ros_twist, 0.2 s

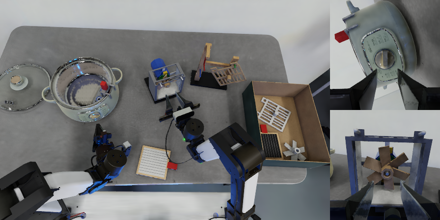R 429 -78 101, 93 37 0, 37 -93 -1, 36. L 290 196 92, 92 35 -18, -27 23 -93, 29. Camera 15 -4 852, 42 -6 -90, -1 -100 6

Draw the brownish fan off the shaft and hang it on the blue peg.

right_twist: {linear: {x: 0.003, y: -0.002, z: -0.001}, angular: {x: 0.00, y: 0.00, z: 0.00}}
right_gripper: {position: 0.037}
left_twist: {linear: {x: 0.000, y: 0.000, z: 0.000}, angular: {x: 0.00, y: 0.00, z: 0.00}}
left_gripper: {position: 0.030}
